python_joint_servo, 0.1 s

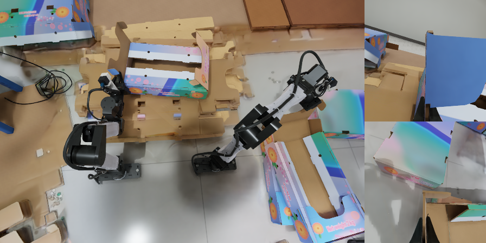R joints -55 100 89 -42 30 10, 191 -647 228, -10 -72 -69, -95 -15 28, 3. L joints -7 86 21 73 -1 -17, 399 186 227, 99 -10 14, -14 -94 30, 3. Camera -151 -29 1017, 36 -6 -93, -8 -100 3
right.servo_j([-0.960, 1.737, 1.553, -0.735, 0.519, 0.166])
right.gripper.move(0.003)
left.servo_j([-0.117, 1.503, 0.364, 1.269, -0.012, -0.304])
left.gripper.move(0.003)

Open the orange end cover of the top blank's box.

right.servo_j([-0.895, 1.820, 1.599, -0.751, 0.698, 0.146])
right.gripper.move(0.000)
left.gripper.move(0.000)
